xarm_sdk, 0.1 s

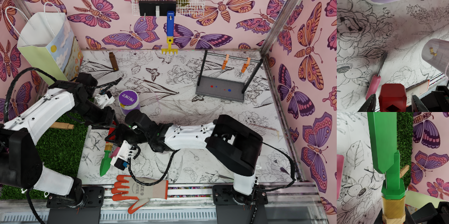R 185 179 115, 5 87 -48, 9 48 88, 20. L 240 175 117, -9 -47 -88, -8 -88 47, 43. Camera -93 -21 849, 47 -2 -88, -2 -100 2
right.set_servo_cartesian([184.8, 179.3, 115.2, 118.8, -2.9, 174.8])
right.set_gripper_position(182)
left.set_servo_cartesian([239.7, 175.4, 117.2, 151.8, 2.2, -6.7])
left.set_gripper_position(390)

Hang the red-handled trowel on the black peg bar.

right.set_servo_cartesian([185.0, 179.3, 115.4, 118.7, -2.9, 174.8])
right.set_gripper_position(0)
left.set_gripper_position(0)
